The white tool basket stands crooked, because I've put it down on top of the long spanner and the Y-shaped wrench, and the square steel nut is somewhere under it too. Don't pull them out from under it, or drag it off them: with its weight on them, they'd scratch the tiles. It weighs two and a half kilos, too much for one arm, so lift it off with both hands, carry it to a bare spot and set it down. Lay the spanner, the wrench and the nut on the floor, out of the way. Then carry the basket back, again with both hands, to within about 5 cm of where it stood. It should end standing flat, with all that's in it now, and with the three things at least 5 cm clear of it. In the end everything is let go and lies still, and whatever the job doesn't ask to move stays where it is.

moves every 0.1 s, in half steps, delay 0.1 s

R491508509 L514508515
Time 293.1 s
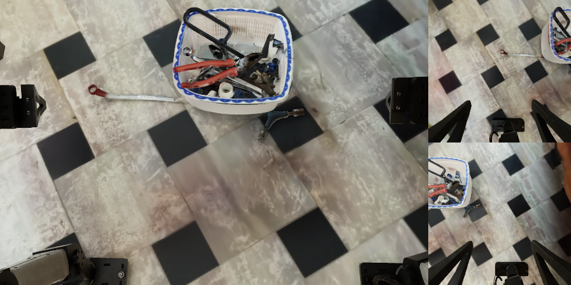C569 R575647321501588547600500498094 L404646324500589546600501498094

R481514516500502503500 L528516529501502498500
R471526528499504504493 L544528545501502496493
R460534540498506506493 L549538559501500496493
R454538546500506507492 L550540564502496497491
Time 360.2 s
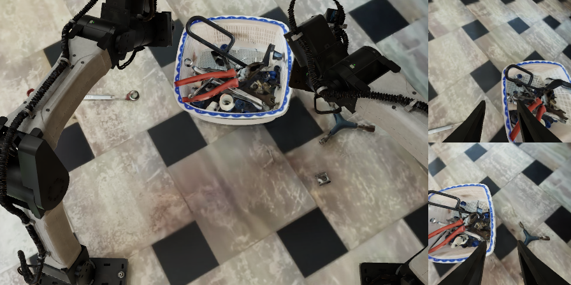C569 R539674353505581559598507481050 L460675385522574563597487481049

R474526502494498515500 L501528481487500498500
R475514507497498515500 L504516488491500496500
R481510506498500510500 L505508493495500497500
R488510506498500506500 L504504498
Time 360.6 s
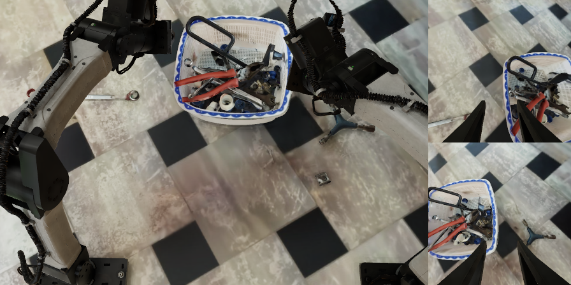C569 R537677352501582557598512482050 L460679382522578559597487482049

R495512504 L503504500
R498510503
R502506501
R503504500
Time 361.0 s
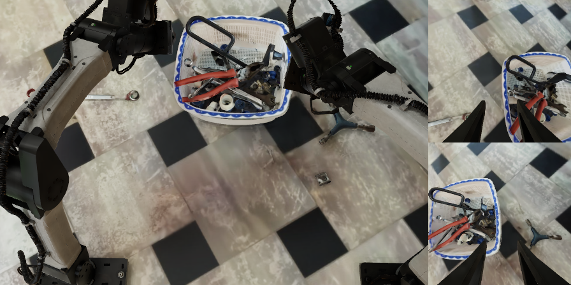C569 R535678353498582557597514482050 L460679381522578558597485482049

hold
hold
hold
hold
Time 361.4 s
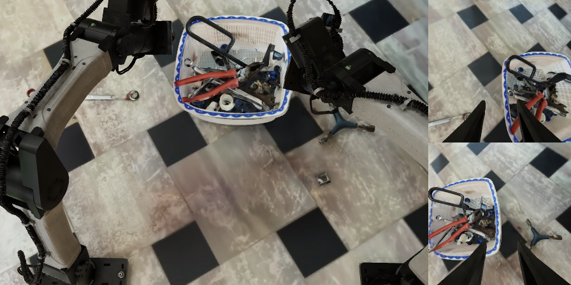C569 R535678353499582557597514482050 L460679381522578558597485482049

hold
hold
hold
hold
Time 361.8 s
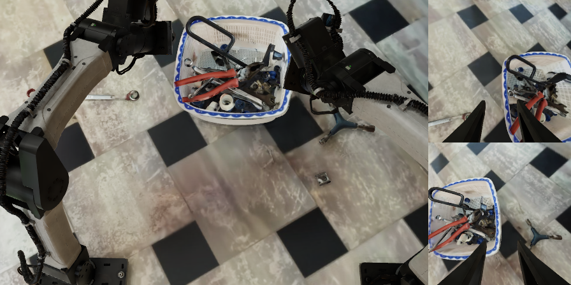C569 R535678353499582557597514482050 L460679381522578558597485482049

hold
hold
hold
hold
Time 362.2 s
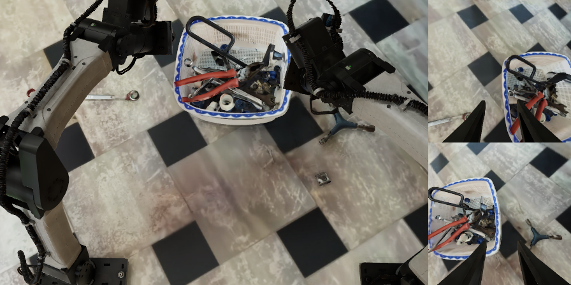C569 R535678353499583556597514482050 L460679381522578558597485482049

done
